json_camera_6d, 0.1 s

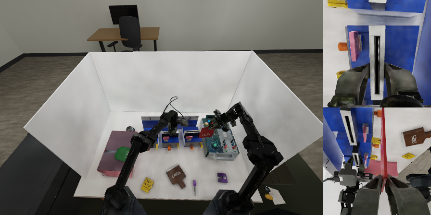R 307 132 878, -61 60 51, 13 71 -69, 3. L 72 196 1045, -2 73 69, -2 -69 73, 22. Camera 1010, -3 -69 -72
{"right": {"position": [0.307, 0.132, 0.878], "rotation": [0.779, 0.359, 0.513, 0.127, 0.712, -0.691], "gripper": 0.003}, "left": {"position": [0.072, 0.196, 1.045], "rotation": [-0.999, -0.001, -0.033, -0.023, -0.688, 0.725], "gripper": 0.022}}

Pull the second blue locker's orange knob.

{"right": {"position": [0.307, 0.132, 0.878], "rotation": [0.780, 0.358, 0.513, 0.128, 0.712, -0.691], "gripper": 0.000}, "left": {"position": [0.076, 0.185, 1.037], "rotation": [-1.000, 0.002, -0.021, -0.016, -0.706, 0.708], "gripper": 0.000}}
